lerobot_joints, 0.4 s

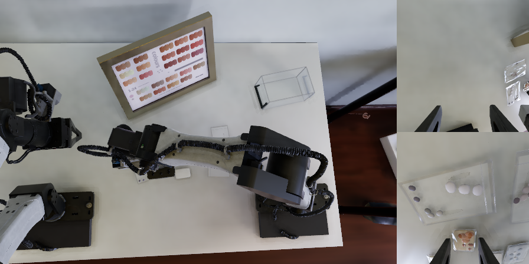R joints 73 117 77 -51 0 -22, 108 37 17, 0 -1 -100, 100 8 -1, 32. L joints 3 61 36 -59 18 1, 169 265 84, 12 -31 -94, -1 -95 31, 57. Camera 2 1 867, 21 -8 -97, -4 -100 7
{"right_j1.pos": 72.7, "right_j2.pos": 116.9, "right_j3.pos": 77.5, "right_j4.pos": -51.4, "right_j5.pos": -0.2, "right_j6.pos": -22.0, "right_grip.pos": 34, "left_j1.pos": 2.9, "left_j2.pos": 61.0, "left_j3.pos": 36.4, "left_j4.pos": -58.9, "left_j5.pos": 18.5, "left_j6.pos": 1.3, "left_grip.pos": 61}

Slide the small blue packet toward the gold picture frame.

{"right_j1.pos": 71.5, "right_j2.pos": 113.9, "right_j3.pos": 78.2, "right_j4.pos": -53.9, "right_j5.pos": -2.1, "right_j6.pos": -23.3, "right_grip.pos": 46, "left_j1.pos": 2.9, "left_j2.pos": 61.0, "left_j3.pos": 36.4, "left_j4.pos": -58.9, "left_j5.pos": 18.5, "left_j6.pos": 1.3, "left_grip.pos": 61}
